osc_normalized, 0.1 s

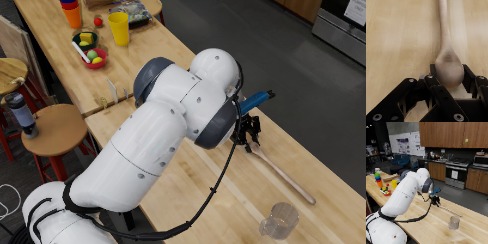R 633 6 21, -9 -72 -69, -99 13 0, 40. Camera -12 -292 919, 46 47 -75, 71 -71 0

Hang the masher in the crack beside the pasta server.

[-0.004, 0.004, 0.069, 0.006, 0.000, -0.002, 1.00]
